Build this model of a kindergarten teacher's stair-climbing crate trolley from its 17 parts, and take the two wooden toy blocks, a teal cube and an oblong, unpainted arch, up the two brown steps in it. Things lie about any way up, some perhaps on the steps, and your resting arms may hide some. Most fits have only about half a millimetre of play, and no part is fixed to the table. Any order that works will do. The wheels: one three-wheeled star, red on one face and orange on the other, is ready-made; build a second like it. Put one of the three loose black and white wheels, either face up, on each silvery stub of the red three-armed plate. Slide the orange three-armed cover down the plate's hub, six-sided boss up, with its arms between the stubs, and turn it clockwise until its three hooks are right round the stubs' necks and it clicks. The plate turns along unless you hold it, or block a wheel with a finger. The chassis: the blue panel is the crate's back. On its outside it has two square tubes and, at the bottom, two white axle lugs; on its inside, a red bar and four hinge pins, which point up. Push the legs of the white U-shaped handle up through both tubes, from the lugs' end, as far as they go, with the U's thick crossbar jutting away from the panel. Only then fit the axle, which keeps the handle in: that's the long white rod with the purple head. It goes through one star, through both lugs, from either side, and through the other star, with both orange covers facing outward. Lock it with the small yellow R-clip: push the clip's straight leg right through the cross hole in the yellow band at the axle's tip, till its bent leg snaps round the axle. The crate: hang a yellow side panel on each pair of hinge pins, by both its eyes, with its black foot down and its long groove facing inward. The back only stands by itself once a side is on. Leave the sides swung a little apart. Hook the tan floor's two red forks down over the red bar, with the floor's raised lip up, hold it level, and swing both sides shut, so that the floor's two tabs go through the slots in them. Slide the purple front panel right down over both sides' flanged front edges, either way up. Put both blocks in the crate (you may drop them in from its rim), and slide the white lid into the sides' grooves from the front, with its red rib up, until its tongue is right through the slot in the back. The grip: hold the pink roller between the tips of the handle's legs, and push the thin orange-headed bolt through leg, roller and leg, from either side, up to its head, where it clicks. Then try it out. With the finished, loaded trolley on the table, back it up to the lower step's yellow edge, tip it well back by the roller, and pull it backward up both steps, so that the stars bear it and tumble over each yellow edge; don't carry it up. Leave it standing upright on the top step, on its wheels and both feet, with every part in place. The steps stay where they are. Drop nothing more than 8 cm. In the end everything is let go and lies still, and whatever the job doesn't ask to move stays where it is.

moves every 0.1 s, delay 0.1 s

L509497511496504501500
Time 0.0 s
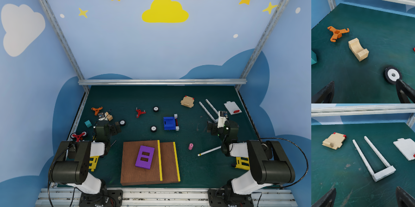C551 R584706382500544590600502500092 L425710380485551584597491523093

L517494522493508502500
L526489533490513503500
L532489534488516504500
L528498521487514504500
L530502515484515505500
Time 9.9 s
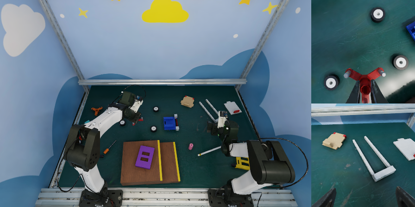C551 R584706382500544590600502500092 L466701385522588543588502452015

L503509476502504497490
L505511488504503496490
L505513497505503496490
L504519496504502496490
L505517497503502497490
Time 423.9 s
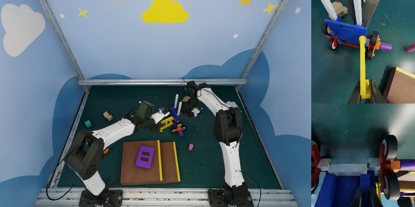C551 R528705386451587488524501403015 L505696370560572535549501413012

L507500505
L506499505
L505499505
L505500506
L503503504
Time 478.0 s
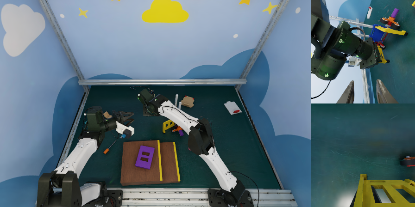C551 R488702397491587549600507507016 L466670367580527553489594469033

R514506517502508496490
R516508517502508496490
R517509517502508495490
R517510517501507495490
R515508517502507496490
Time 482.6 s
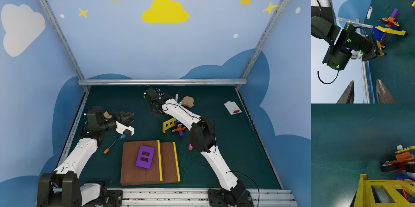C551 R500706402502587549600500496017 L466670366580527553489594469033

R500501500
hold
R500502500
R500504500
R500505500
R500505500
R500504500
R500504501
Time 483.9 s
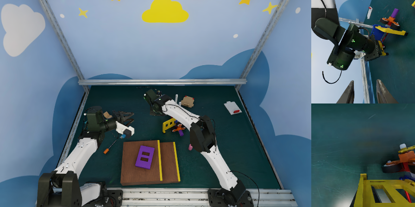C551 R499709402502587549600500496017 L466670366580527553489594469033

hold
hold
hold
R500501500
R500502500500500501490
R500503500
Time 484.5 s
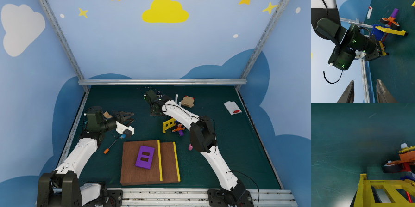C551 R500710402502587549600500496016 L466670366580527553489594469033

R500503500500500502490
R500503500
R500503500500499502490
hold
hold
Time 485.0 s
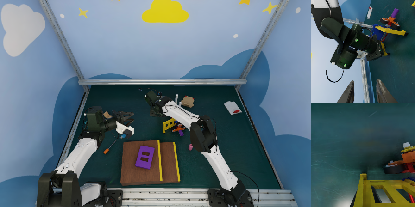C551 R500711402500587549600502497016 L466670366580527553489594469033

hold
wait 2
R500500500499500501514
R500500500499500501509
R500501500499500501507
hold
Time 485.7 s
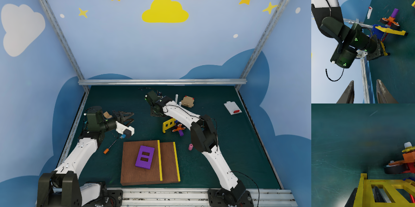C551 R500711402499587549600503497025 L466670366580527553489594469033

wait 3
R499496497501500499500
R498493495
R498489492
R499487491
R500485488
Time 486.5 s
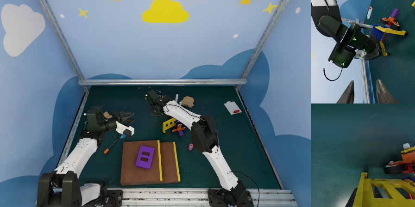C551 R499708402497587550600504497025 L466670366580527553489594469033

R501484484
R500490485499500497500
R501496487499500497500
R501503490498501496500
R502507492498501496500
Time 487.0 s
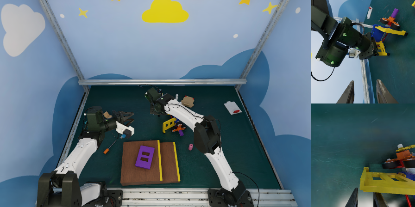C551 R499703400496586551600505498025 L466670366580527553489594469033

R502506493499501496500
R501505494499501497500
R501505495499501497500
R501505496
R502504499
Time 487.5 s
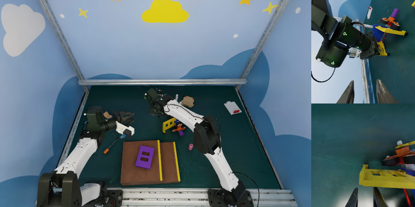C551 R499703398498587549600503498025 L466670366580527553489594469033

R502504501
R501503501
R500503501
R500503501
R500503501
R500503501
R499503501
R500503501
R499503501
R500503501
R499503501
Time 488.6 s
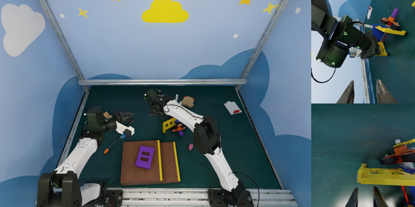C551 R500703398499587549600502497025 L466670366580527553489594469033

R499502501
hold
R499498501
R499497501
R500498501
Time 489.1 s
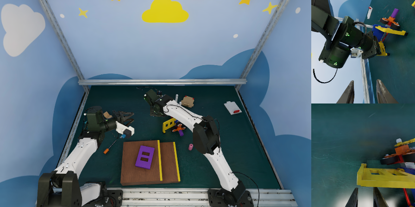C551 R499704398500587549600502497025 L466670366580527553489594469033

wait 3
R500490494
R500481489
R504466478
R506450467
R511435457
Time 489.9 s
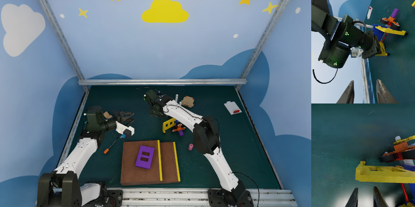C551 R500702394501588547600501498025 L466670366580527553489594469033

R517429451
R526436448
R531447447
R536458445498502497500
R538462445498502497500
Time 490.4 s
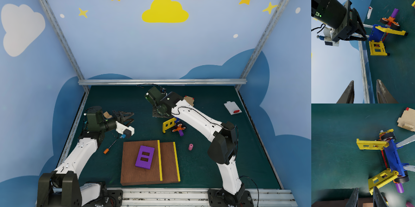C551 R505677376497587550600504499025 L466670366580527553489594469033

R539469450498501497500
R539474455498501497500
R537479460498501497500
R537484462498500497500
R538487462498499496500
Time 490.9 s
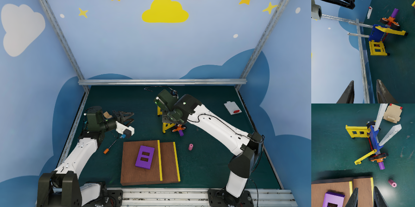C551 R517666361497587549600504499025 L466670366580527553489594469033

R540488462498498496500
R541489464497498496500
R542492465497497495500
R543496466496496495500
R544501466495493494500
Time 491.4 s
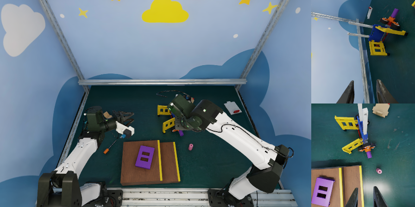C551 R530661348498588548600502500025 L466670366580527553489594469033

R545503466493491494500
R545505466492490494500
R544509467491488493500
R542514466489485493500
R539516468489483493500
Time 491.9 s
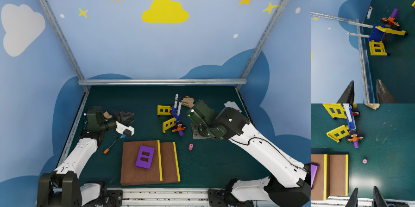C551 R545660339499590544600497508025 L466670366580527553489594469033

R536518469488479494500
R534519470487474495500
R528520475487471496500
R521519478488468498500
R513517484490465500500
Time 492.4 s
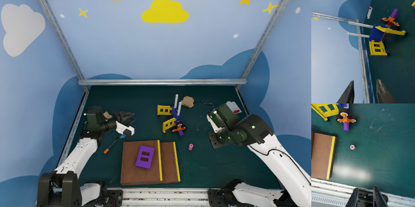C551 R561664331495594533595494531025 L466670366580527553489594469033

R508515489491464503500
R504512496495464505500
R501509500498463507500
R498507510501463508500
R496504520505464509500
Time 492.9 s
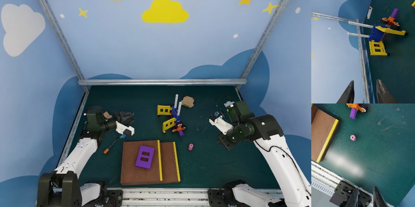C551 R567667332484595525580498560025 L466670366580527553489594469033

R494501531507466509500
R494497538511469509500
R493492536512474509500
R493491538512478508500
R493492540511481507500
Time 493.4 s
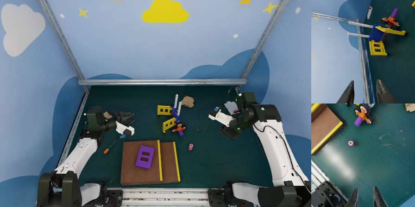C551 R570669344473593524561498579025 L466670366580527553489594469033

R495494544511483507500
R495498545510486507500
R495499544509488507500
R494499544508489506500
R493501545508490506500
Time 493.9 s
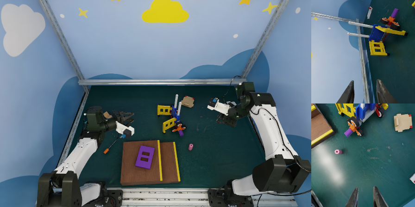C551 R571670362467590527549492587025 L466670366580527553489594469033

R492503544507492506500
R490505543506493506500
R489507542505494506500
R487509542505494505500
R486511541504495505500
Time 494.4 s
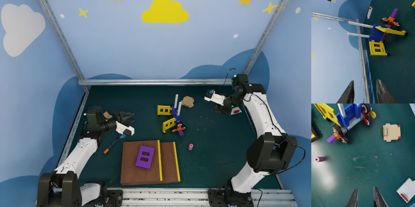C551 R571674380464589530544488589025 L466670366580527553489594469033

R482513539503495505500
R479515539503495505500
R478516537503496505500
R478518536502497505500
R478519535502498506500
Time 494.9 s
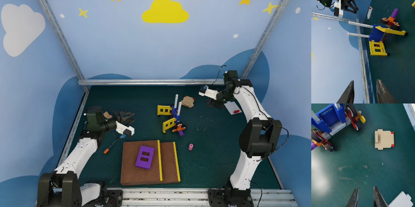C551 R568682396463588531541486590025 L466670366580527553489594469033

R478520534501499505500
R477523532501499505500
R476525531501499505500
R476526529501500505500
R476527528501500504500
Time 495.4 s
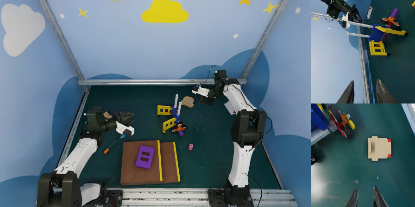C551 R562695411462587531540486591025 L466670366580527553489594469033

R477526526501500504500
R478524522501500504500
R482519517501500503500
R485515513501500503500
R486512511501500503500
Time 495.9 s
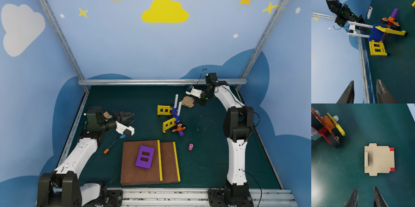C551 R556705418461587531540486591025 L466670366580527553489594469033

R487510509501500503500
R488510507
R489509506
R489508505
R489507505
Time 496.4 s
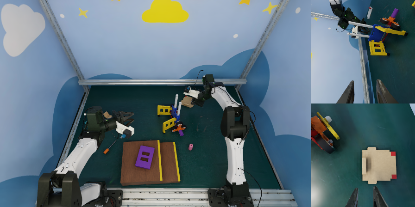C551 R554709421460586531541486590025 L466670366580527553489594469033

R489507504
R489507504
R491505503
R492503502
R493501501
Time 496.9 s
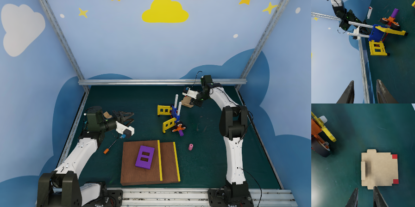C551 R552712422460586532541486590025 L466670366580527553489594469033

R493500500
R493500500
R494500499
R495501499
R496500499
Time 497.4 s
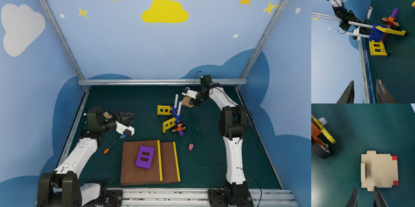C551 R552712423460586532541485590025 L466670366580527553489594469033

R497501499
R498500499
R498499499
hold
hold
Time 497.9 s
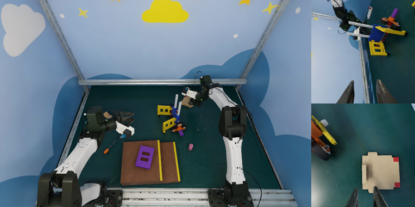C551 R551712422459586531541487590025 L466670366580527553489594469033

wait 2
R497505502
R494511504
R492516506
R492518506
R494515506
